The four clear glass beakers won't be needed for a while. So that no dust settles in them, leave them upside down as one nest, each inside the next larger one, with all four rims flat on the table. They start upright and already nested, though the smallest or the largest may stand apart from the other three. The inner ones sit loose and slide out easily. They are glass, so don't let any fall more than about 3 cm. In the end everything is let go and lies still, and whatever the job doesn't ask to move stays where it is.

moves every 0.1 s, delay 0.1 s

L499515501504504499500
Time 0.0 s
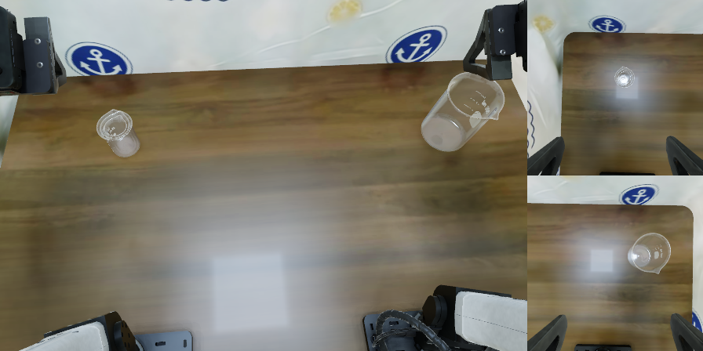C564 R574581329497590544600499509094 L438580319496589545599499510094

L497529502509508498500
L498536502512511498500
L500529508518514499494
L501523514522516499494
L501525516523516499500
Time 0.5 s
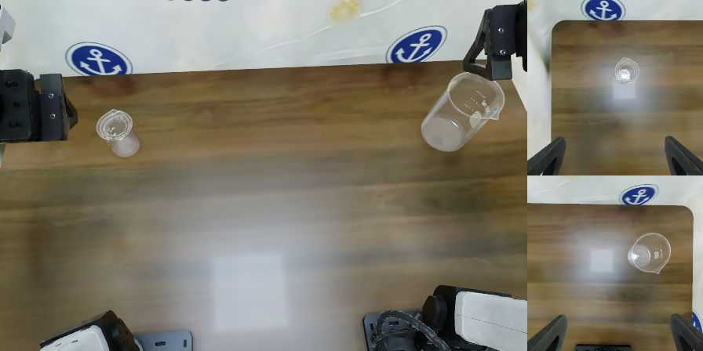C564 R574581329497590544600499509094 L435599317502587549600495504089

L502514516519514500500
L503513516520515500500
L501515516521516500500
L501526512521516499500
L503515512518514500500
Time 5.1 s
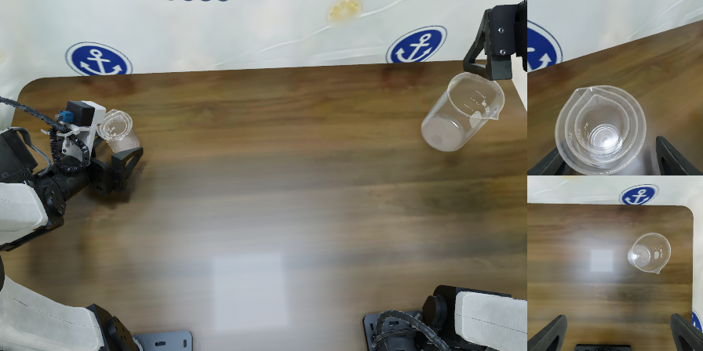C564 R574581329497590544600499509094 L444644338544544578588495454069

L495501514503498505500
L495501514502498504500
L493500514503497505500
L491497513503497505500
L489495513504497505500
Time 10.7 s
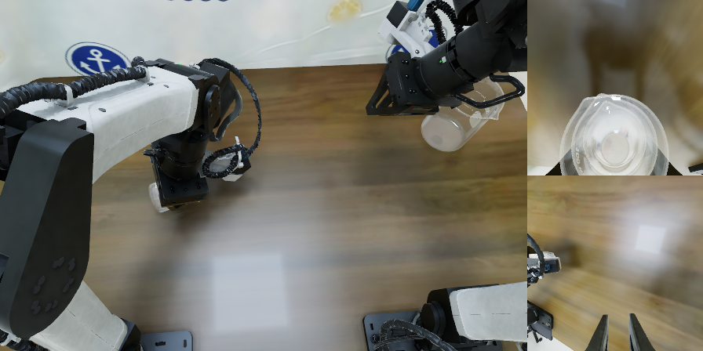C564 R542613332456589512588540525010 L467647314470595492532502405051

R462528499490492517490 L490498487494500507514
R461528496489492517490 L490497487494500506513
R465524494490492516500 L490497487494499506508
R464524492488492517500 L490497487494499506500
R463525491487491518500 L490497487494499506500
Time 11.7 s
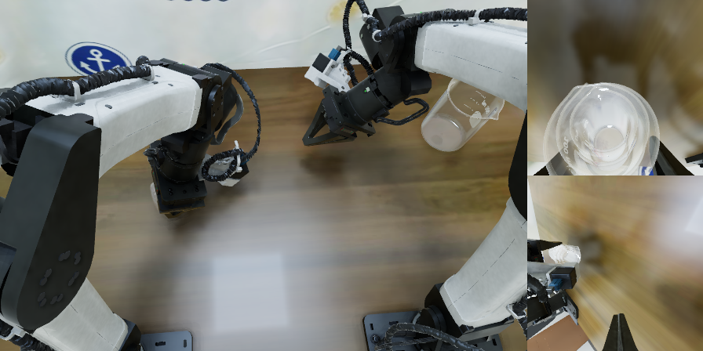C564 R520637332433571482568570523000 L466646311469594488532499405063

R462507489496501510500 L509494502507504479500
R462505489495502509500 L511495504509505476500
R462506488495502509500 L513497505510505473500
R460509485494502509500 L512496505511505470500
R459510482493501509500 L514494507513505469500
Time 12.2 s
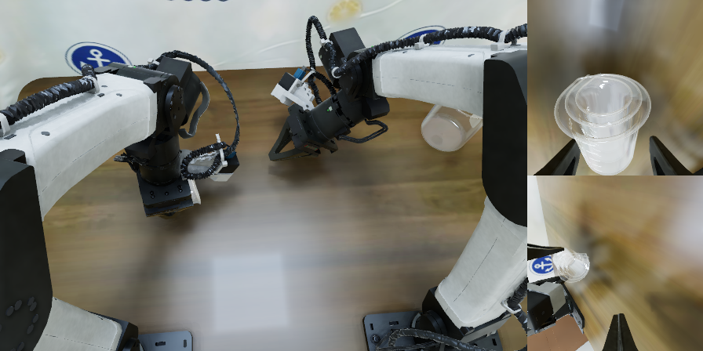C564 R506642327428567480563574523000 L465644310493600494533497406063

R461509484493501509500 L516494509515506468500
R464510486493501508500 L516495509516506468500
R468510486493501507500 L516494510517507468500
R470510486493501506500 L517493511518507468500
R473509486494501505500 L517492511519507468500
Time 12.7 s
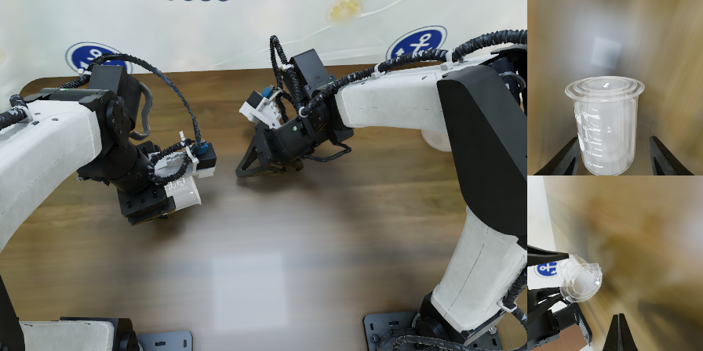C564 R493646322425562478558578521000 L466645310525597504533495406063

R475509486494500505500 L516490512520507468500
R479508487494500505500 L515489512520507468500
R481508488494500504500 L514489512521506469500
R484507489494500504500 L514491510521506469500
R486506488495499503500 L513493507520506469500
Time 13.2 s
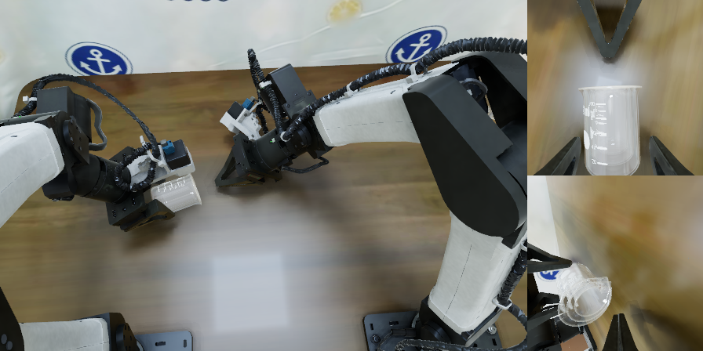C564 R484648319422559478556581520000 L467645311557581516532496405063

R489506489495499503500 L512493506520505469500
R491506489495498502500 L512492505520504469500
R495507489495498502500 L510493504517503474500
R497507489495498501500 L508494504515501479500
R498505490495498501500 L506495504513500483500
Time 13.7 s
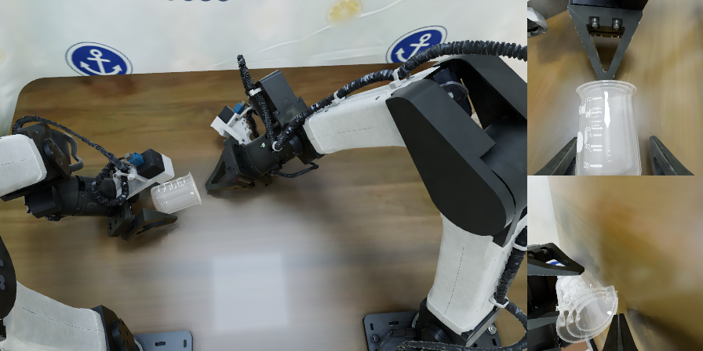C564 R481649318422558477555582519000 L468647310577560521530495405063

R499505489495498501500 L504496503510499485500
R499506490495498501500 L503496503509499488500
R500506490495498501500 L503494503509499491500
R500506490495498501500 L504491504509499493500
R500505490495498501500 L503491504508498494500
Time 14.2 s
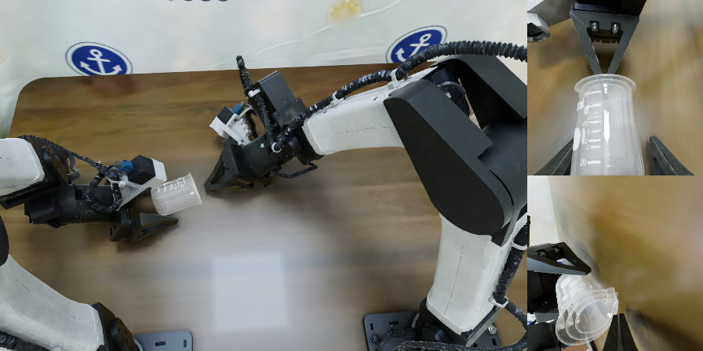C564 R481649318422558477554582519000 L468648310581555522530495405063

R500505490495498501500 L503491504507498494500
R500505490495498501500 L503492503507498494500
R500504490495498501500 L503493503507499495500
R500502493497499501500 L502495502505499496500
R499499497 L501496502504500498500
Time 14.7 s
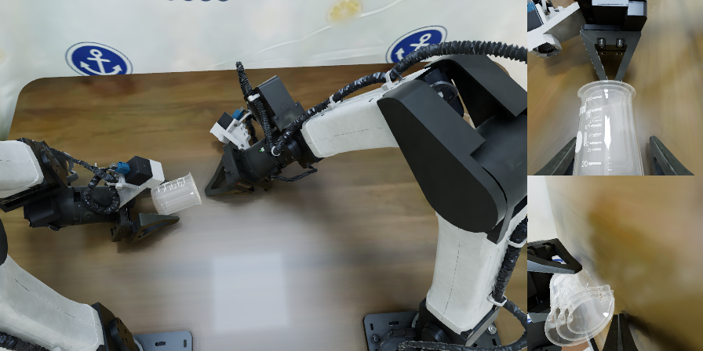C564 R481651316422557474554582517000 L468647311583550525530498405063

L501498501
hold
hold
hold
hold
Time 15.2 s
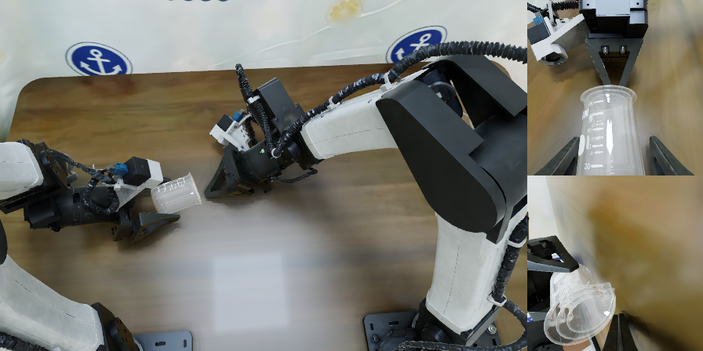C564 R481651315421556474553583516000 L468646311583548527531500405063

L500500500499500500482
L500500500499500500482
L500500500499500500491
L500500500499500500494
L500500500499500500494
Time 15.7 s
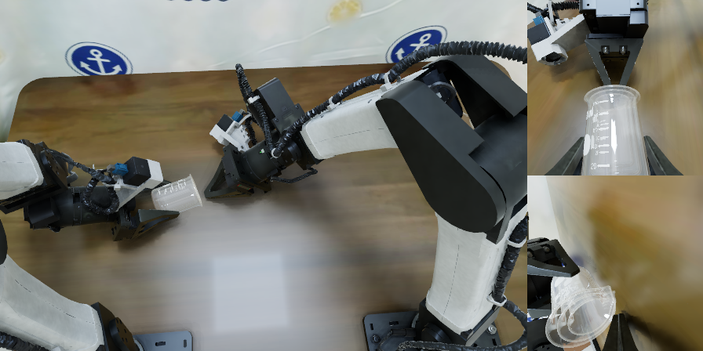C564 R481651315421556474553583516000 L468646311583548527531500405052

L499500500499500500494
R499500501 L498500500495498507504
R499501500 L497500500490497514500
L498498500489497520500
L500497500489497522500
L500498499489496520500
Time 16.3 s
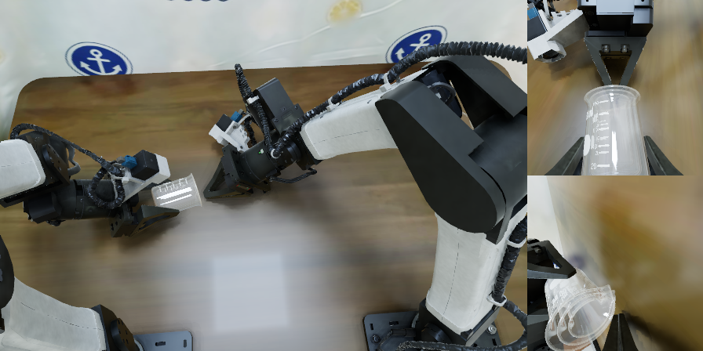C564 R481651315421556474553583517000 L469644311575561523531498405052

L499499499490496519500
L498499501491496518500
L497498502492496518500
L495498503492496519500
L494498503492495521500
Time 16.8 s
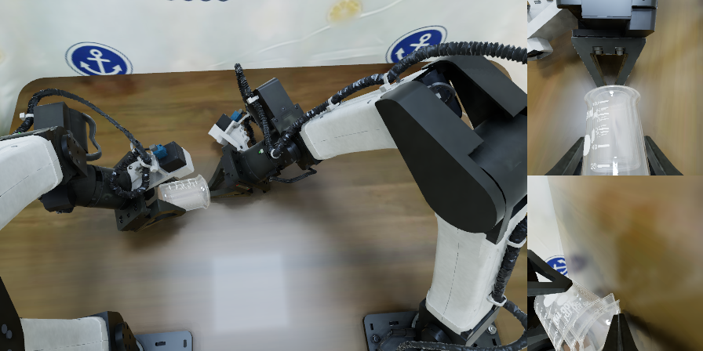C564 R480651315421556474553583517000 L472643311561577517531496405052

L494498503492495523500
L494498503492495524500
R502502499499499499500 L493497503492495525500
R505502498 L493497503492495525500
R508502498499498499500 L493497502493495525500
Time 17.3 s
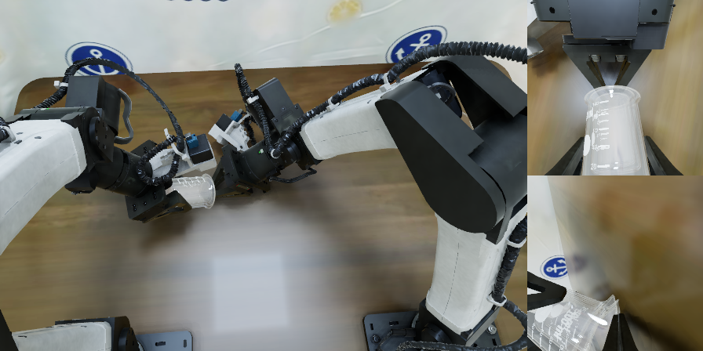C564 R480651315421556474553583517000 L474641312543590510531496405052

R512502498499497499500 L493497503494495525500
R519502497499496498500 L494497504494497525500
R526501499498497498500 L494497506495499525500
R537499502499497496500 L494497509496504524500
R546498503499497494500 L493497509496508524500
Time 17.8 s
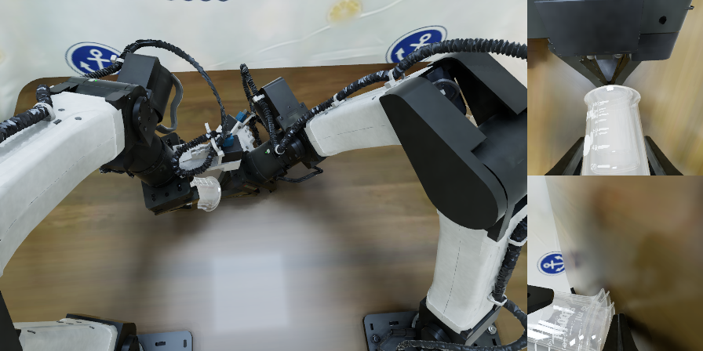C564 R487651316422556472552583518000 L476640312517599501526496404052

R540498501499497493500 L492497509498507520500
R542495502500497491500 L492497508499506518500
R544493502501497490500 L493497507499506518500
R549491504501497490500 L495496509500507518500
R552487507502497489514 L496497510500508519500
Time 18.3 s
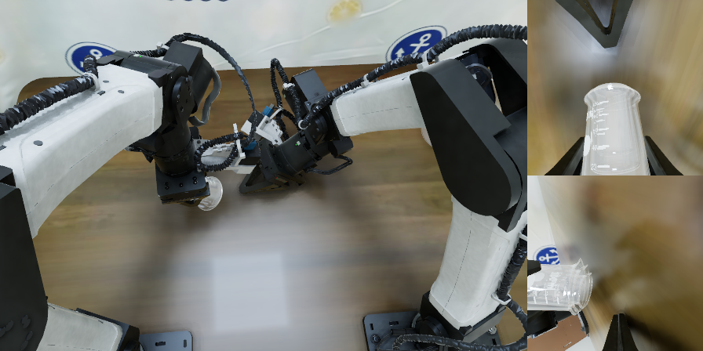C564 R502651320426560471558580518002 L478640314499600496516497401052

R551484508502496489511 L495497509501507519500
R551481508503496489507 L495497509501507519500
R540484502502496490500 L494497508501505515500
R538481501502496491536 L494496508502505515500
R539477503503495491536 L495496508503505516500
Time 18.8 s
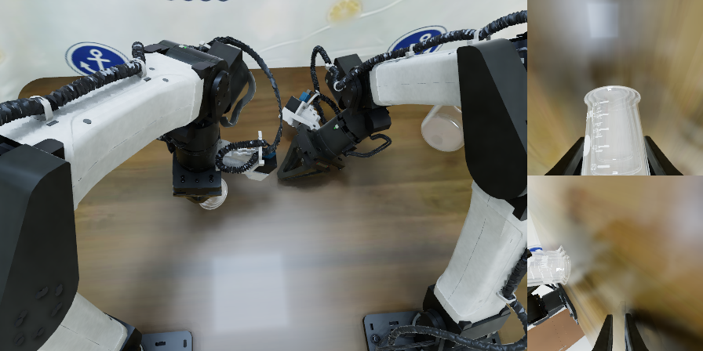C564 R515649324431566471564575519028 L479640315487599496507497400052

R547476509504496488518 L497496509503507518500
R542484505502498489500 L496497508503505516500
R539480503501497490532 L495497508503505517500
R538478502501497490532 L494496508503506518500
R539474506502497490515 L496496509504507518500
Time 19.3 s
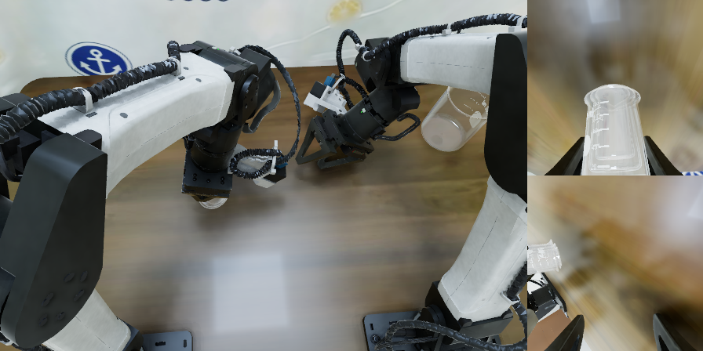C564 R528645330439575475571566524078 L481640315473596498498497400052

R533479503502498491500 L495496508504505515500
R527479499501498493516 L495496508505505515500
R523480498501498494516 L496496508505506516500
R523478501501499494508 L497497508505506516500
R522477502502499495500 L497497508505506515500
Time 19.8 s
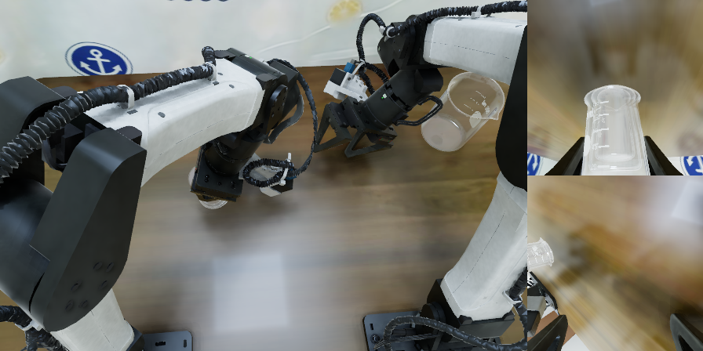C564 R537642334445580478577559525093 L483641315461592502489498401052

R517478501502499496500 L497497508505505514500
R514480499501500497500 L498496509505505514500
R512480500501500498500 L499497508505506513500
R510480499 L498496508505504511500
R508481497 L498498507505503509500
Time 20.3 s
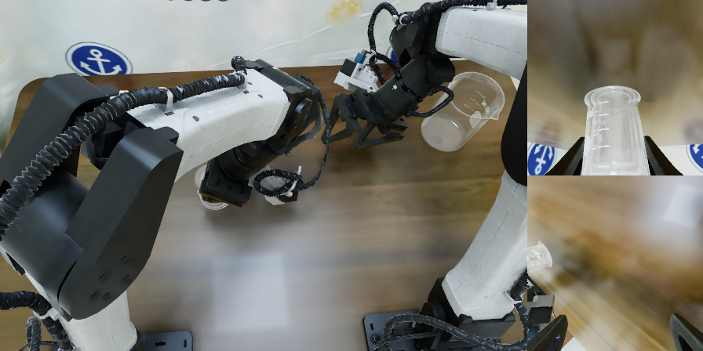C564 R540640337446582481578557526093 L484642316453588507482498402052

R507483495 L499500507504503508500
R507484494 L500501507504503508500
R507484494 L499501507504503507500
R507484494 L498501507504502506500
R505485494 L498501507503501505500
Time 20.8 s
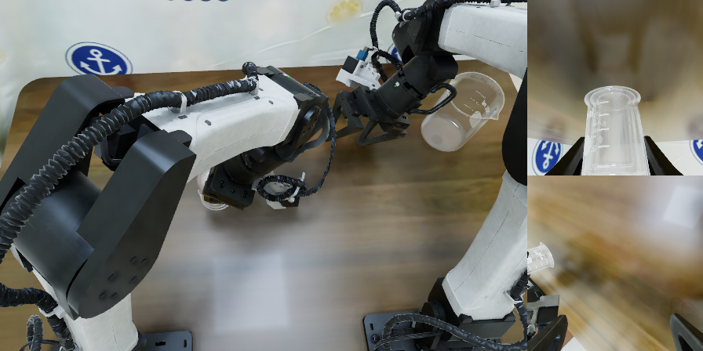C564 R541639337447583481579556526093 L485642315451587508479498402052

R503488494 L498501507503501505500
R501494495 L498501507503501505500
R501499497 L498501507503501505500
R501501498 L499500506503500504500
L499500505503500502500
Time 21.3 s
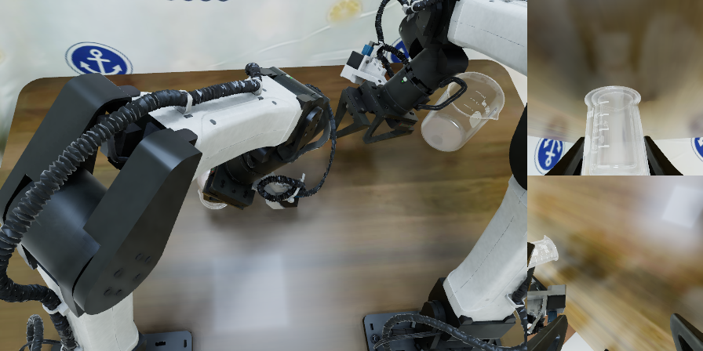C564 R542636336448583480579556526093 L484642316448585510478498402052

L499500504
R499502501 L500500503
R499502501 L500500502
L501500502
hold
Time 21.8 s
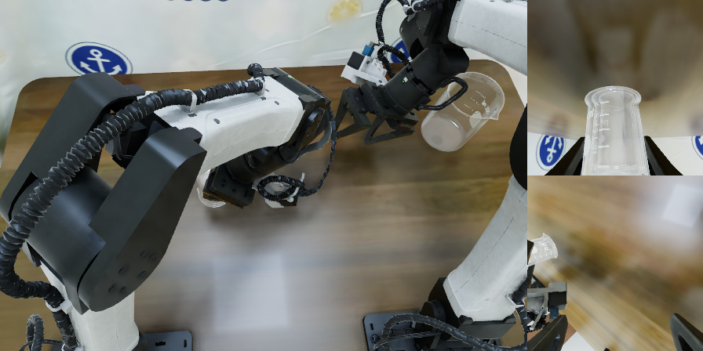C564 R542636336448583480579556526093 L484642317447584511479499402051

hold
hold
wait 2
R504502506505506496500 L501500500500500500518
R509502511510512492500 L501500500500500500518
R514500510513518489500 L505494493497498499522
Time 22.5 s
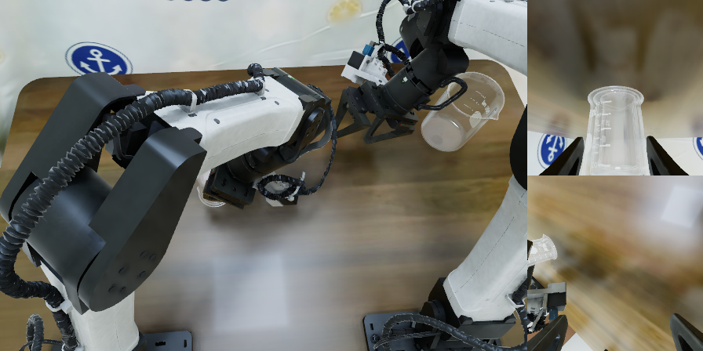C564 R543637336450585486582552525093 L485643318448584512479501402071

R517496509516521487500 L510488485494497498512
R519494509517522486500 L519479483493497497506
R521494510518523486500 L524474480492498496500
R521495509518524486500 L527472480492497495500
R521495509518524486500 L527473480493496495500
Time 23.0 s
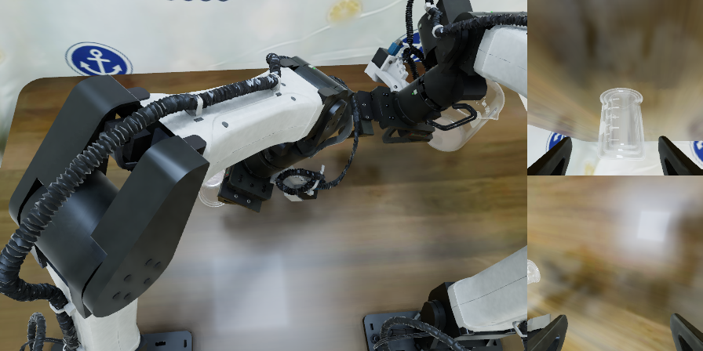C564 R550634335465593513593534511093 L496635317455588513479504402080

R522493509518524486500 L519478482496489494500
R521492510519523486500 L511483485500483493500
R522491509519524486500 L502485487502478492500
R523490509520524486500 L499482489504476490500
R523489510521525486500 L494476492506476488500
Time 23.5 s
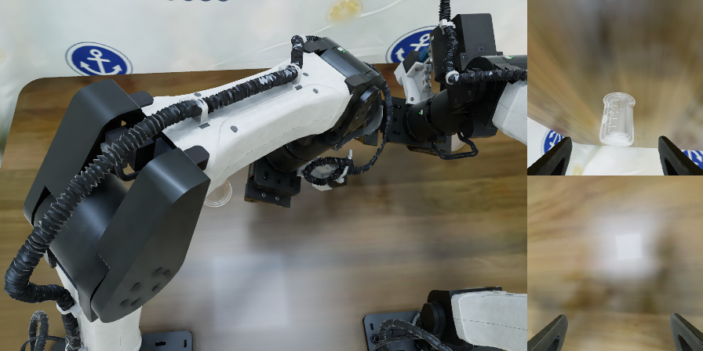C564 R557631333486592537598518492093 L501632315460591510498510401080

R524488510521525486500 L490470493507476487500
R524487510522525486500 L482465495508476486500
R525486510523525486500 L477467494508476487500
R525485510523526486500 L472470492506477488500
R525484510524526486500 L470473491506477488500
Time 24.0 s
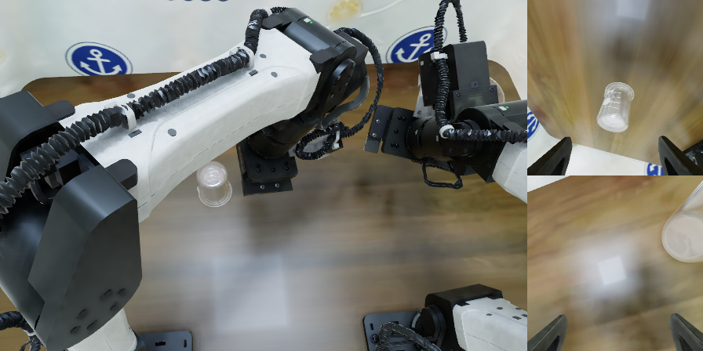C564 R562629332510585552596505474093 L496622316471595513525521406080

R524483510525527486500 L468473492506478488500
R524483509526527487500 L466472492506478487500
R524482509527527487500 L465471492506478487500
R524482508528527487500 L464472492506479487500
R522482508528527487500 L464473491506479487500
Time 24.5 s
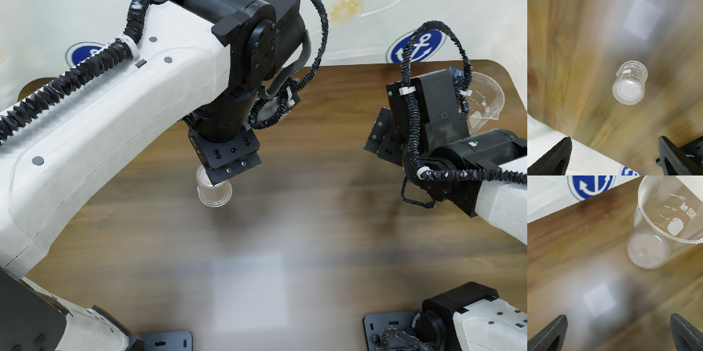C564 R569627332540566563586497449093 L481611318480597517557525422080

R521484507528527487500 L464474491506480487500
R520489506526526488500 L464474491506480487500
R519491504526526488500 L465474491506481487500
R515494505525523488500 L467474491507481486500
R511496505523521488500 L470473493508481486500
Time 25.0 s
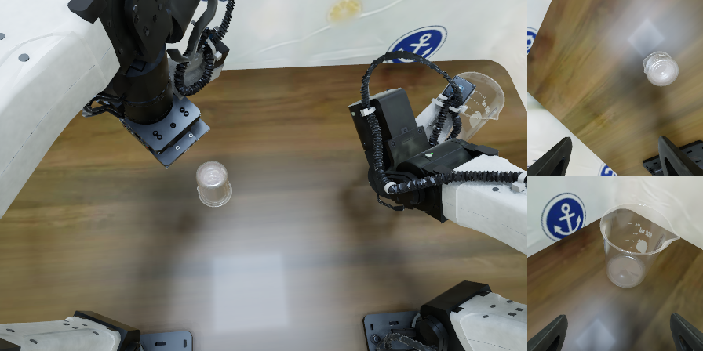C564 R573627334562548563572497431093 L466604318486597521578523442080

R509495503519515491500 L483477494507487489500
R513497506513509494500 L487476495507488489500
R515497510509505497500 L489476497508489489500
R517503511504502497500 L486474497509487489500
R513503508502502496500 L492477496508491491500
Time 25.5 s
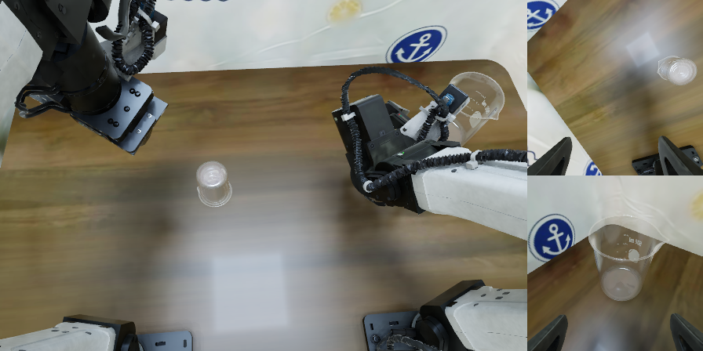C564 R576629336571538560565500424093 L456599319490597524590519460080

R506503505501500497500 L495478496508494492500
R501502503 L496480496507495493500
R502502501 L494480496507494494500
R503503500 L495480497508495495500
R503503499 L496480497508496495500
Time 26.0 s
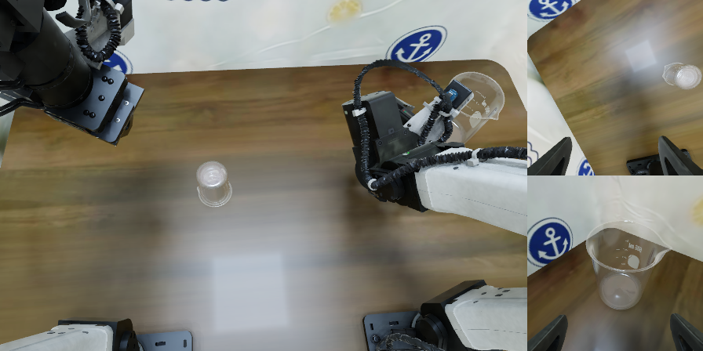C564 R577629338571537561565499424093 L453596319492596526593516468080

R503503499 L496480497508496495500
R502501499 L496480497508496495500
R502499499 L498481497508496495500
R502498499 L500482496507498496500
R502499499 L502483496507499496500
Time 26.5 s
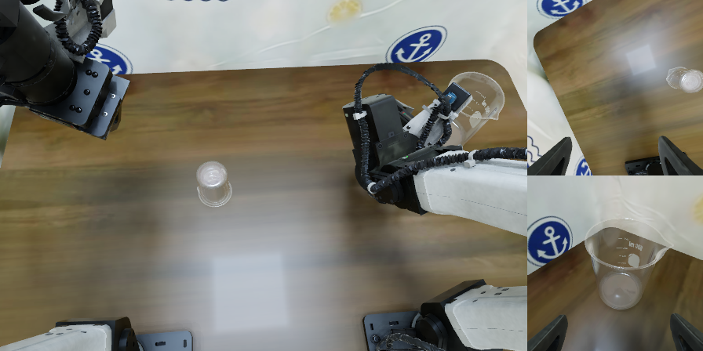C564 R577630338571536561566499424093 L450595319492596527595516473080

R502499499 L503484496506500496500
R501499499 L503485496506500496500
R501499499 L503485496506500497500
L503485496506500497500
L503487497505500497500
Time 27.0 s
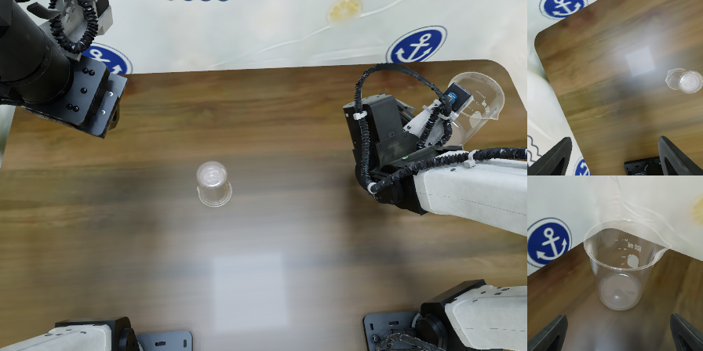C564 R578629338571535560565499424093 L450592318493595531595515474080

L502492498503500498500
L501498500
L501502500
hold
hold
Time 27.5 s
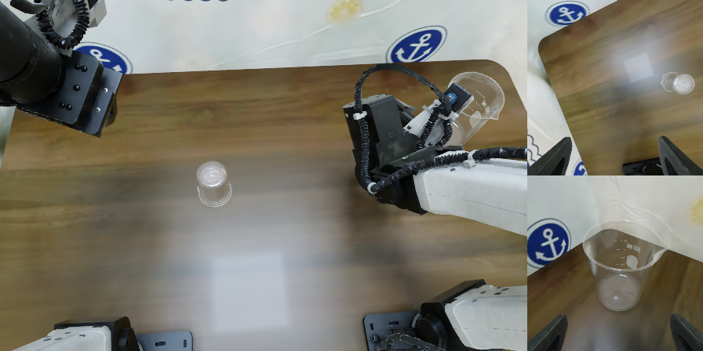C564 R578629338572535560565499424093 L451590318495594533596514475080

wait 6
R506500513502497500500
R512499528505494501500
R511499527505494502500
R510502527505493503500
R510503525504493503500
R515507522503495502500
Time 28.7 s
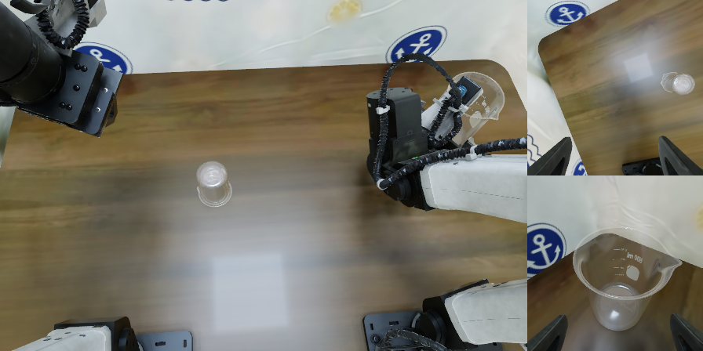C564 R585632343573534560564498423093 L451590318495594533596514475080

R513508520502495502500
R504502518504494503500
R503500517504494503500
R503500517504495503500
R503501515504495502500
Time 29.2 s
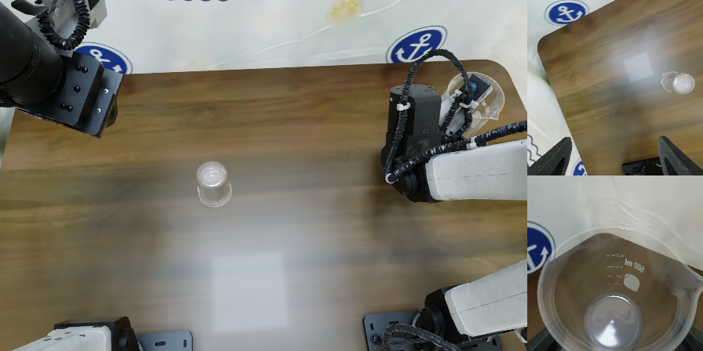C564 R592635346573535558563496423093 L451591318495594533596514474080

R502500515504495502500
R501497516504495502500
R502497515504496503500
R500496514504496503500
R501496514504497502500
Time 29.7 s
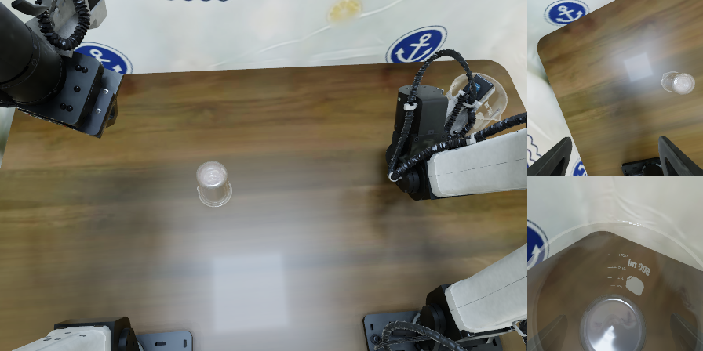C564 R594638347573536558563495423093 L451591318495594533596514474080

R501497514504497502500
R502497514504498502500
R501494514505497502500
R499492514506497502500
R497491514506497502500
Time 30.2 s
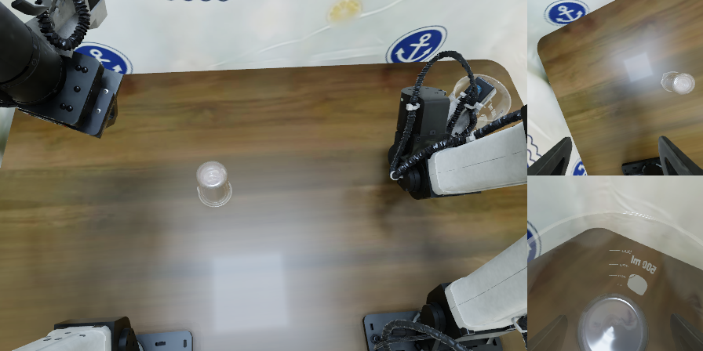C564 R596640347574537556562494422093 L451591318495594533596514474080

R497491514506496502500
R497491514506496502500
R497491514506496502500
R497492512505497502500
R497494509504498502500
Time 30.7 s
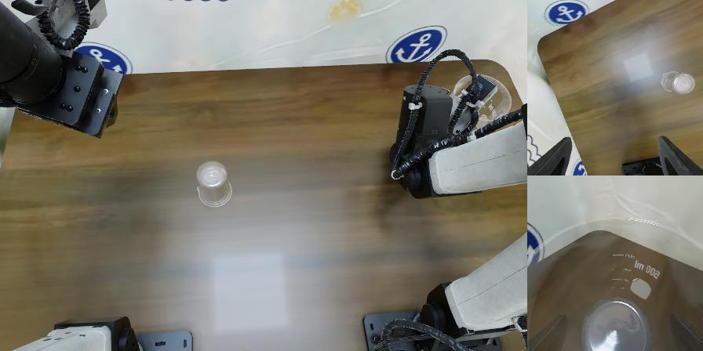C564 R595638350573535559564497423093 L451591318495594533596514474080

R498496506503498502500
R498498503
R499499501
hold
hold
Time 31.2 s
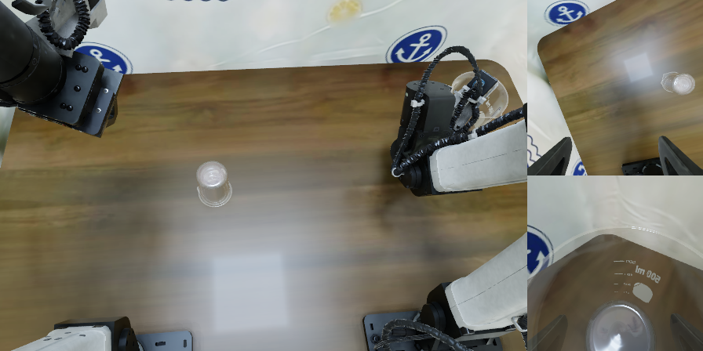C564 R595637351571535561565499424093 L451591318495594533596514475080

hold
R501499501
R503499503
R503499503500500500484
R502499502500500499484
R500500501499500499492
R500500501500500499492
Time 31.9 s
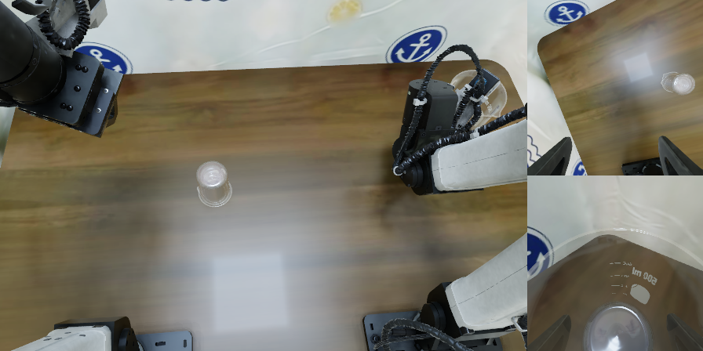C564 R595637351571535561565500424087 L451591318495594533596514475080

R501500501500500499492
R499506494493501503490
R498513486486501506490
R495507479480502512490
R492501471477502517490
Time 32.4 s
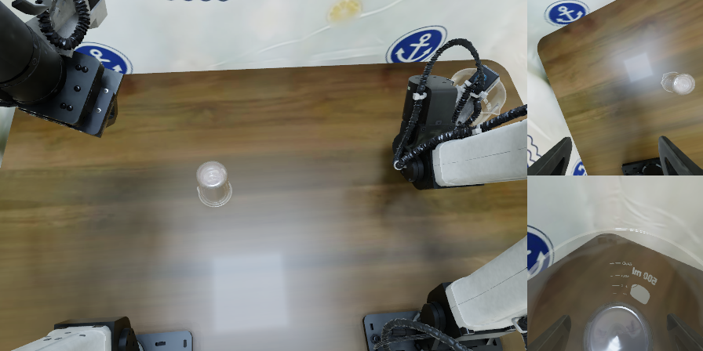C564 R594636351569544558566497425087 L451591318495594533596514475080

R489499467477503520490
R487498466479504521490
R486500464479505521490
R485501462480506521490
R484498461480506521490
